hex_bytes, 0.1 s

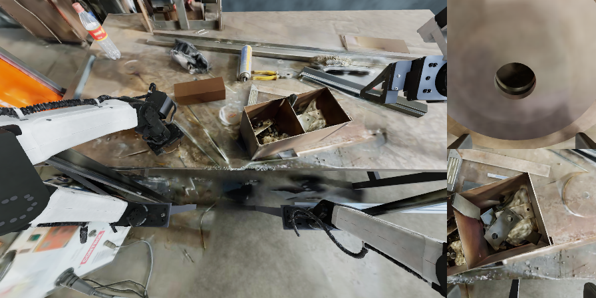R 358 243 226, 0 86 51, 100 0 -1, 94. L -225 533 226, 1 100 2, 75 -3 67, 79. Camera 554, -2 93 36, 100 2 0

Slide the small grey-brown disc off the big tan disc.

8008008008008008000008478027EE7F48008092C0
